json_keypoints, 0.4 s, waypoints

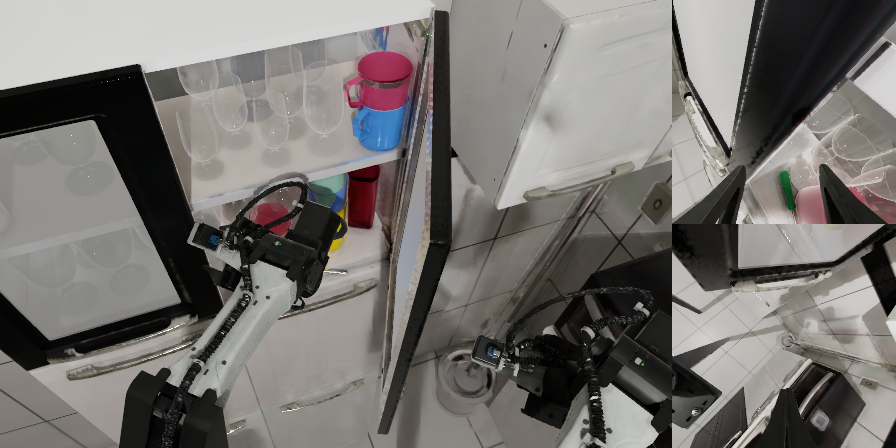R 140 -337 187, 54 6 -84, 67 -63 39, 0. L 473 14 196, 73 59 -34, 68 -61 40, 62. Camera -30 -9 866, 58 -20 -79, -33 -94 0
{"right": {"points": [74.8, -344.1, 287.6, 133.0, -330.6, 183.0, 146.4, -343.2, 190.7]}, "left": {"points": [385.8, -57.1, 237.1, 501.6, -11.4, 212.6, 445.4, 38.9, 179.4]}}

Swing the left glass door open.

{"right": {"points": [68.9, -282.9, 280.2, 111.5, -278.3, 167.7, 128.4, -285.3, 175.6]}, "left": {"points": [388.5, -34.5, 229.7, 495.4, 30.5, 209.6, 433.0, 72.6, 178.5]}}
